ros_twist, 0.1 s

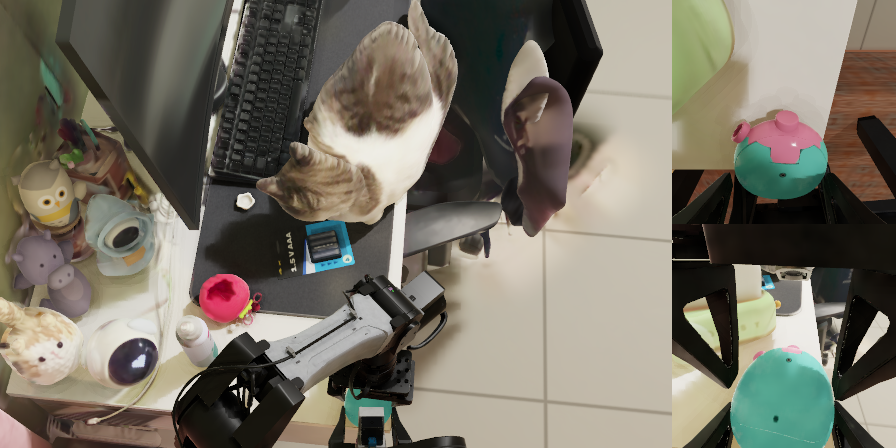R 158 -51 13, 96 -10 -28, -11 -99 -1, 69. L 179 -53 39, -19 5 -98, -23 -97 -1, 69. Camera -115 27 1219, 43 -5 -90, -11 -99 0

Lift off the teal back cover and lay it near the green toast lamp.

right_twist: {linear: {x: -0.001, y: 0.003, z: 0.000}, angular: {x: 0.03, y: 0.01, z: 0.00}}
right_gripper: {position: 0.063}
left_twist: {linear: {x: -0.001, y: 0.000, z: 0.005}, angular: {x: 0.00, y: 0.00, z: 0.00}}
left_gripper: {position: 0.070}
